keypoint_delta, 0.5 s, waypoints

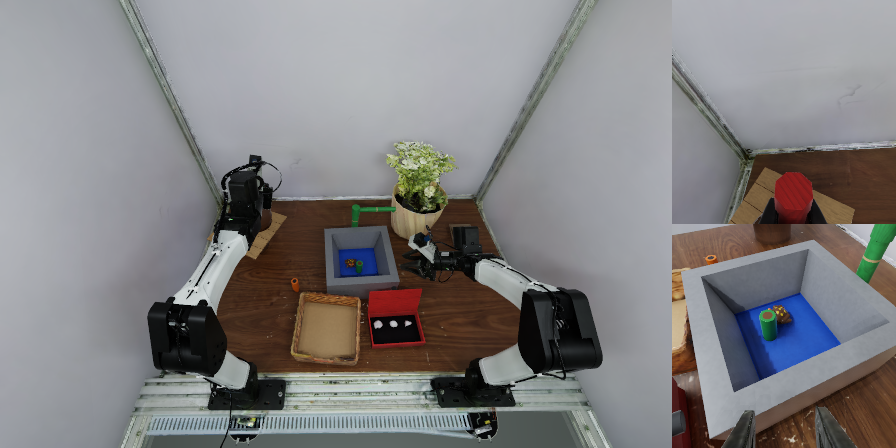R 216 726 460, -82 47 32, 36 0 93, 40. L -247 533 613, -17 28 95, 96 28 9, 17. Camera 873, -1 76 65, 100 1 0

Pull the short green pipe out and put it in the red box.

R499500501499499496501499504 L497497503486488501519497504
